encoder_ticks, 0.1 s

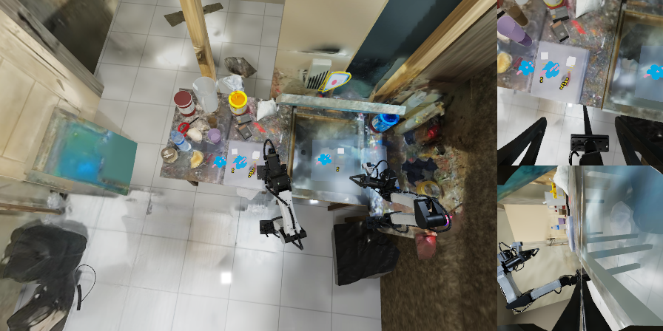R joints 8 85 16 37 -58 62, 256 -132 82, 33 90 -28, -10 -26 -96, 2. L joints 14 78 98 -84 5 12, 273 362 296, 45 2 -90, 2 -100 -1, 94. Camera -12 481 1425, 26 -1 -96, -4 -100 0
2135,3014,2226,2470,1383,2757,2,2206,2931,3162,1088,2107,2179,94

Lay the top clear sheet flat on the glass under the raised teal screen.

2135,3014,2226,2469,1382,2755,0,2206,2931,3162,1088,2107,2179,94
